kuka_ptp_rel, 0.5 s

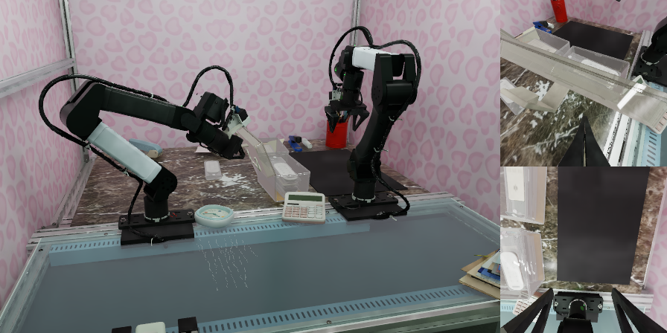R joints -3 61 64 -80 -1 -7, 189 -309 194, 23 2 -97, 7 -100 0, 80. L joints -70 45 25 -16 -8 -5, 116 46 147, 40 -71 -58, -87 -49 0, 0. Camera -1050 275 520, 92 -20 -32, -21 -98 0

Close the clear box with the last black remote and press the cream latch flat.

R: GRIP(79.8)
L: PTP_REL {A1 -0.28, A2 0.59, A3 0.37, A4 0.16, A5 -0.42, A6 -0.32}
